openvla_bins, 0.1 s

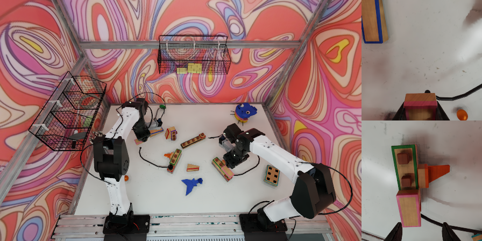R 250 211 834, -4 59 80, 86 -39 33, 46. L -200 95 909, -1 61 80, 50 69 -52, 30. Camera 891, 0 -63 -78

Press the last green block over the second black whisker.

128 128 128 128 128 128 129 148 136 121 128 118 115 0
